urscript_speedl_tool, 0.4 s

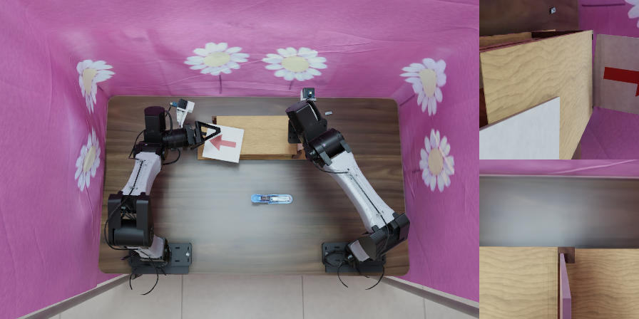R 182 1104 298, -1 87 49, 100 0 1, 3. L -82 1175 284, 93 29 20, 31 -95 -4, 94. Camera 1314, 0 99 17, 100 0 0

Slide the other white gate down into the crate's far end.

speedl(in_tool([-0.011, 0.002, -0.009, 0.00, 0.00, 0.00]), a=5) # right
rq_move(255) # right
speedl(in_tool([0.001, 0.001, 0.000, 0.00, 0.00, 0.00]), a=5) # left
rq_move(166) # left
